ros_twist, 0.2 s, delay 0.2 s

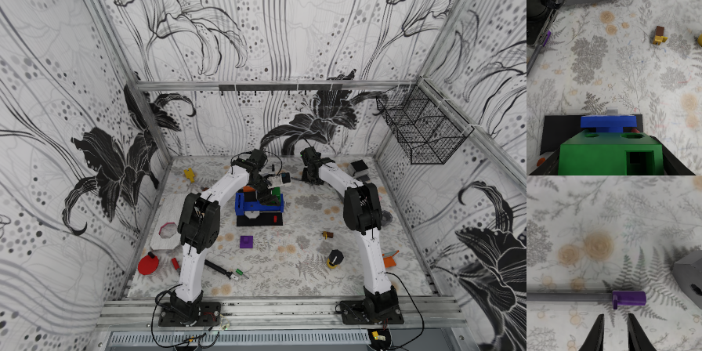R 548 -184 51, 46 -17 -87, -29 -96 3, 24. L 392 3 137, 0 -62 -79, -100 0 1, 66. Camera -129 58 895, 64 0 -77, -1 -100 -1

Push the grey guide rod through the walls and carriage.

right_twist: {linear: {x: 0.017, y: -0.004, z: -0.023}, angular: {x: 0.00, y: 0.00, z: 0.00}}
right_gripper: {position: 0.023}
left_twist: {linear: {x: 0.000, y: 0.000, z: 0.000}, angular: {x: 0.00, y: 0.00, z: 0.00}}
left_gripper: {position: 0.025}
